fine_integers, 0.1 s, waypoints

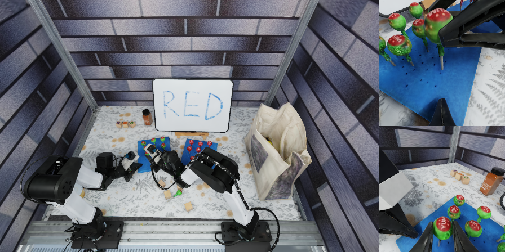R 320 128 98, 59 79 -19, 81 -58 10, 27. L 292 181 30, 54 -68 -50, -80 -60 -5, 0. Camera -142 -76 873, 64 0 -77, 0 -100 0
32032,12847,9798,-18200,-10339,-15796,2668,29231,18100,3033,21457,-11018,12745,0

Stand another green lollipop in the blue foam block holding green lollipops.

31882,12687,8742,-18543,-10491,-15447,0,28304,18233,1890,21979,-10703,11872,0
